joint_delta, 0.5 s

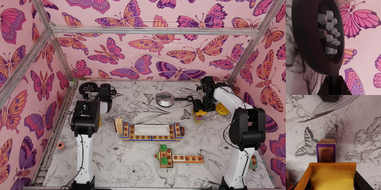R joints 4 118 96 -59 2 0, 434 -276 80, 16 -1 -99, 9 -100 3, 65. L joints -4 136 84 27 -28 -87, 612 348 49, 82 43 -38, 45 -8 89, 17. Camera -116 71 879, 64 -1 -77, 0 -100 1

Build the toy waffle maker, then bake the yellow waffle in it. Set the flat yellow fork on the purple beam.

R672365473400520706486 L516364338562847636483
